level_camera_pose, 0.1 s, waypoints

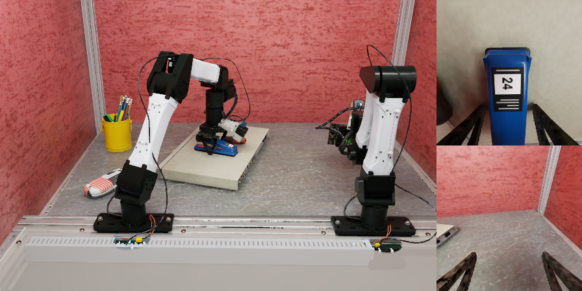R 419 528 1318, 11 12 99, 99 4 -11, 95. L -15 595 1339, -1 100 -2, -38 -2 -93, 69. Camera 651, 0 40 92, 100 0 0
R605632580511512599599504489095 L496649585499600498462498407069

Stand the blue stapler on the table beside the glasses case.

L496648584499600499463498407024
